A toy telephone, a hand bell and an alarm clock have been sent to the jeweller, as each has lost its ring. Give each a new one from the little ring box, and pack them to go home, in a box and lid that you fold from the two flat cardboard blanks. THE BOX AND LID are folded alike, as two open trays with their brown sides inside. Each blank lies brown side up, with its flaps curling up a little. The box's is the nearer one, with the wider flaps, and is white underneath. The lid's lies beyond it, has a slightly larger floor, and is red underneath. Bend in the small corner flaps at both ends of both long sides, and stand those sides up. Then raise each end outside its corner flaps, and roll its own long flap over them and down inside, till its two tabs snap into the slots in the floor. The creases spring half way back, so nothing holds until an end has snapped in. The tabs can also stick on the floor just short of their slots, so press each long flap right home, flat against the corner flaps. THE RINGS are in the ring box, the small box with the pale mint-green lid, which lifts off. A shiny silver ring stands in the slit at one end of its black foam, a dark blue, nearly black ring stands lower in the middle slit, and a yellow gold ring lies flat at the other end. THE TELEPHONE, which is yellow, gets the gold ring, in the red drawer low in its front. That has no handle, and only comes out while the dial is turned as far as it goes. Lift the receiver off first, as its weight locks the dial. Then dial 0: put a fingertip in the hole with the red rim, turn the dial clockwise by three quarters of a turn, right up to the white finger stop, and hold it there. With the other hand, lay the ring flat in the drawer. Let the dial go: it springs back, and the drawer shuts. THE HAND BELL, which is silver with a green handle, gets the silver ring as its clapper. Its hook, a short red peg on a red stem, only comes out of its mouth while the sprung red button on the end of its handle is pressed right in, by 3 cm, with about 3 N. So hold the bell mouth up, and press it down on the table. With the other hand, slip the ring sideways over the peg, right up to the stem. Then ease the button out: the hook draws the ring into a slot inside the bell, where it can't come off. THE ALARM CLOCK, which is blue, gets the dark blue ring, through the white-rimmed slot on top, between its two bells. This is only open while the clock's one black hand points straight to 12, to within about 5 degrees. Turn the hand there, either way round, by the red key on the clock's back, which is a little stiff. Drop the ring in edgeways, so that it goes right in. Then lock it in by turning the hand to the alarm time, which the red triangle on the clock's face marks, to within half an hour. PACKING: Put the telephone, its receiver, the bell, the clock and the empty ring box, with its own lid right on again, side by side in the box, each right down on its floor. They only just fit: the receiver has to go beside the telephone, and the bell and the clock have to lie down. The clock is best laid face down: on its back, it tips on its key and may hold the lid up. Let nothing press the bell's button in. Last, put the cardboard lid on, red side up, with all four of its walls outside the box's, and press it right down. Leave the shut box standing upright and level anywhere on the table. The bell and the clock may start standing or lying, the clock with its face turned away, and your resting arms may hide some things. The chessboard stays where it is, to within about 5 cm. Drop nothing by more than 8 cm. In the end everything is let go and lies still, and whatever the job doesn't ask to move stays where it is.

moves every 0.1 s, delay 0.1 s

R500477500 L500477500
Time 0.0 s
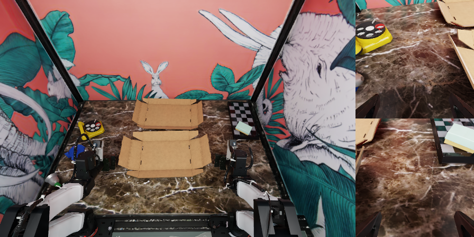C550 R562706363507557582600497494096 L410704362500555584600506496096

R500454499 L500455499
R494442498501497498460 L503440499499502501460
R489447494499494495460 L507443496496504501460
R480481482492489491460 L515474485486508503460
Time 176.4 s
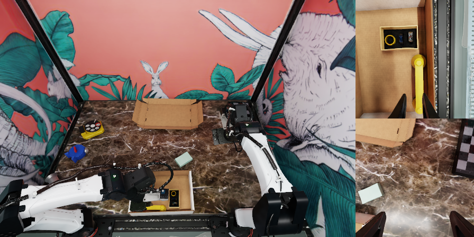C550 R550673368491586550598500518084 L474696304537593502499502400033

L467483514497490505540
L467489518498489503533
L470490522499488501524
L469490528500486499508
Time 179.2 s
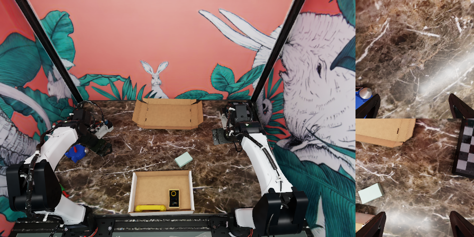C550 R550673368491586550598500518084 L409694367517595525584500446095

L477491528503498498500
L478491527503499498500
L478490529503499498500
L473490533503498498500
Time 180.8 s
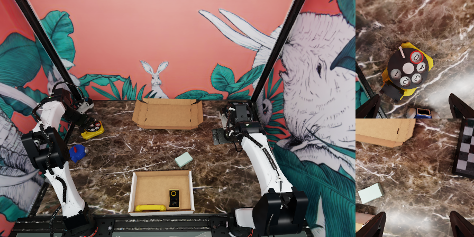C550 R550673368491586550598500518084 L378694402512594532591503458095

L493503504
L492503505
L493501504
L494499504
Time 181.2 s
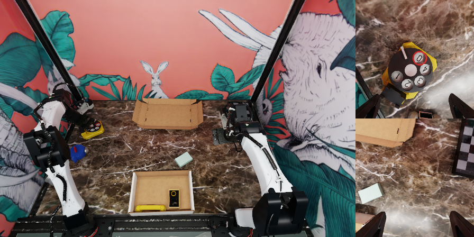C550 R550673368491586550598500518084 L376697404512595530591501458095

L494498504
L494499504
L495498502
L497497501
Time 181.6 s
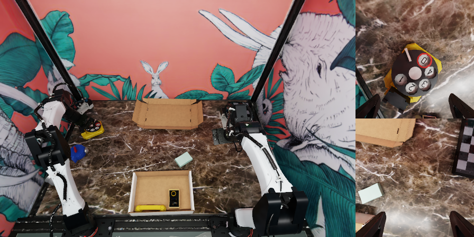C550 R550673368491586550598500518084 L375699405512594530591501458095

L498494500
L498493500
L499493499
L499494498
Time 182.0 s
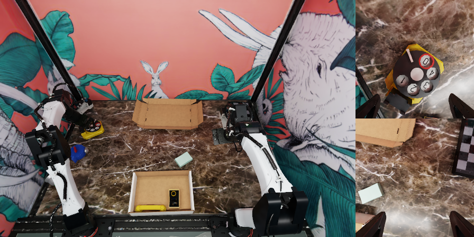C550 R550673368491586550598500518084 L374699406512594531591502458095

L499495498
L499495498
L499495498
L499495498
L499495498
L499495498
L499495498
L499495498
L500497499
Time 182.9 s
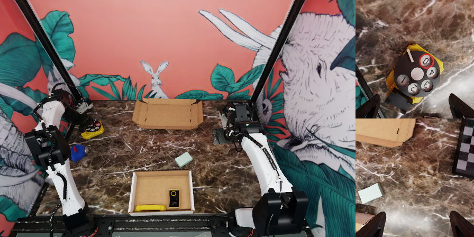C550 R550673368491586550598500518084 L374698406513594531591501458095

hold
hold
hold
hold
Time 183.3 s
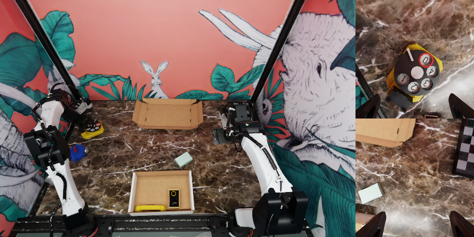C550 R550673368491586550598500518084 L374698406514594531590500457095

L502505502
L503510503
L504514504
L503513503
L503514503
L503513503
L504513504
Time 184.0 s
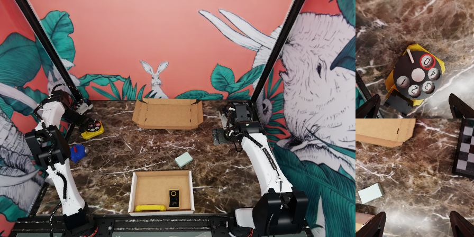C550 R550673368491586550598500518084 L374700406515594531590500457095

L505514504
L506515504
L506513503
L505510503
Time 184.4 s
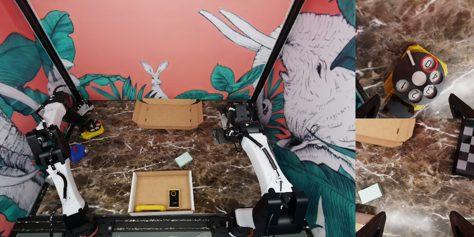C550 R550673368491586550598500518084 L374703407515594531590500457095

L504507502
L504506501
L504506501
L504506500
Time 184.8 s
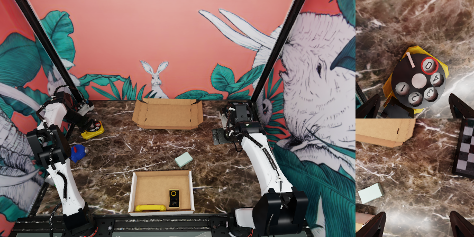C550 R550673368491586550598500518084 L374704408515594531590500457095

L504506500
L504506500
L504505500
L504505500
L504505500
L504505500
L504505500
L504505500
L504504500
L502502501
hold
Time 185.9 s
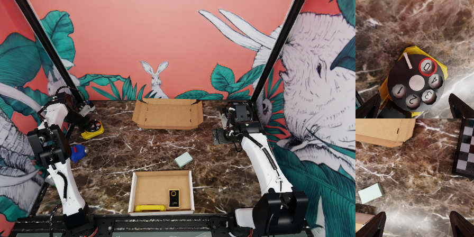C550 R550673368491586550598500518084 L375705407515594531590500457095

hold
hold
L499504501
L500508502
L500511503
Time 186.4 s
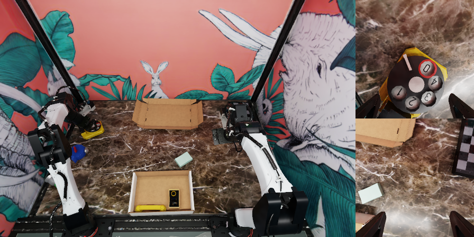C550 R550673368491586550598500518084 L375705408515594531590500457095

L501510503
L501510503
L501510503
L501510503
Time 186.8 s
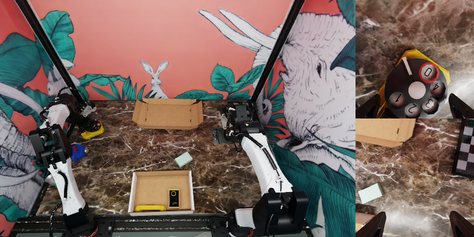C550 R550673368491586550598500518084 L376708409515594531590500457095

L501511503
L500508502
L499505501
L499503500
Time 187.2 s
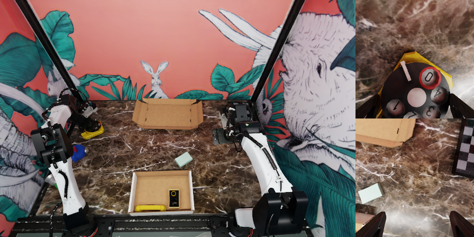C550 R550673368491586550598500518084 L376710410515594531590500457095

L499502500
L499502500
L499502499
L499502499
L499502500
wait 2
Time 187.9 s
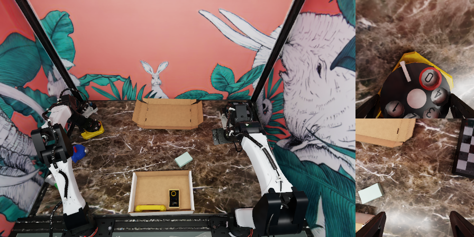C550 R550673368491586550598500518084 L376711410515594531590499457095

hold
L499501500500500501474
L499501500500500501474
L498500500500500501481
L498500500500500501481
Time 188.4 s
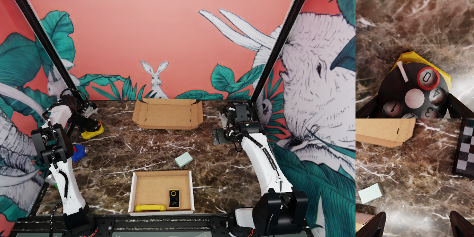C550 R550673368491586550598500518084 L376711409515594531590499457089

L498501500500500501481
L498500500
L498500500
L498500500
L498500500
L498500500
L498500500
L498500500
L498500500
L498500500
L498500500
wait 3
L499488500
L499475500
L499453500502500501490
L499432500505500502490
L505418500508500501490
L506429502509501500490
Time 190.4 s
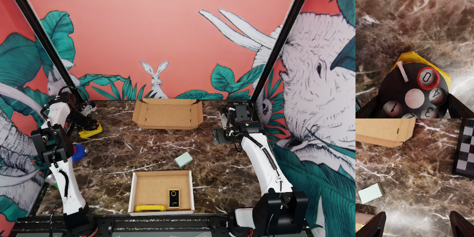C550 R550673368491586550598500518084 L375705408513595527591499458089

L512427498510501500490
L524434491509501500490
L536433487510501500490
L532436492511500500490
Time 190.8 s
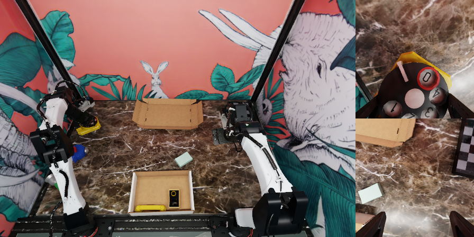C550 R550673368491586550598500518084 L377697407513596526591500458089

L526441497512500500490
L525451497512499499490
L532460491510498499490
L539462486510498499490
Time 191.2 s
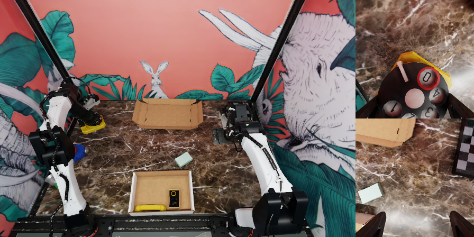C550 R550673368491586550598500518084 L386691404513595527590500456089

L532458495512499500490
L535455499514499499490
L533456499515498499490
L538460493513497499490
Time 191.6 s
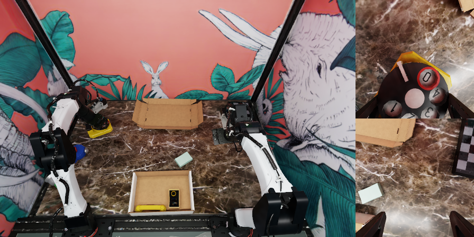C550 R550673368491586550598500518084 L398691398513596524590499455089

L528461496512497499490
L532461497513498499490
L533462497513497498490
L538463492512497498490
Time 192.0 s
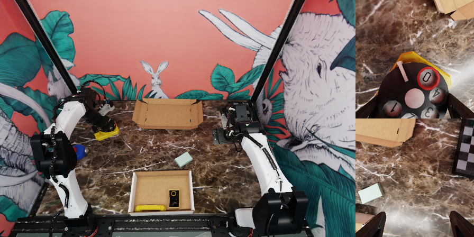C550 R550673368491586550598500518084 L408690393512596524590499456089

L530463496512497498490
L532463496512497497490
L532464495512496497490
L537465491511496497490
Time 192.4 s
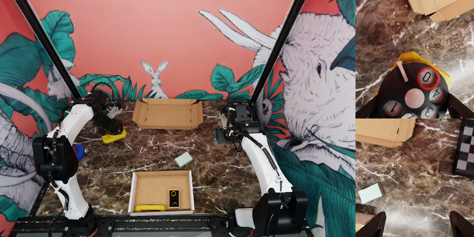C550 R550673368491586550598500518084 L419690389512596524590500456089

L529465495511497497490
L532465495512497496490
L533467494511496496490
L538468490511496496490
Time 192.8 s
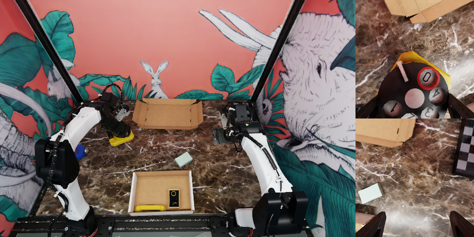C550 R550673368491586550598500518084 L429689384511596524590500456089

L530467495511497496490
L532467494511497495490
L533467494510496495490
L537468491510496495490
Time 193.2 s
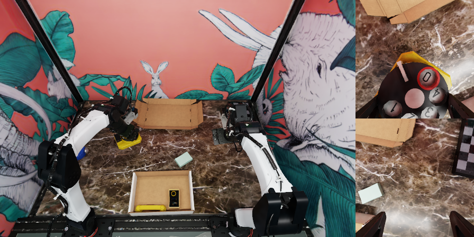C550 R550673368491586550598500518084 L440689380511597524590501456089

L530468494510497495490
L531468492509496495490
L532468491509495495490
L536468489509495495490
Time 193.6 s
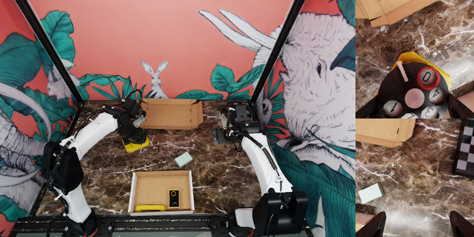C550 R550673368491586550598500518084 L450689376511597524590501456089

L529468492509496495490
L531469492508496494490
L531469493508495494490
L536469492508495495490
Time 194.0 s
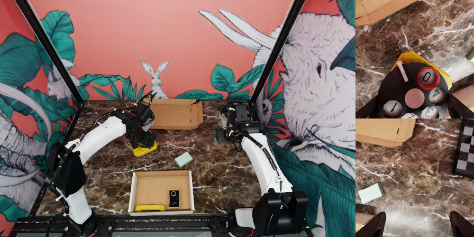C550 R550673368491586550598500518084 L461689370511597524590501456089

L540479491508496494490
L541490491507496494490
L527493498506495495490
L515506505506495496490
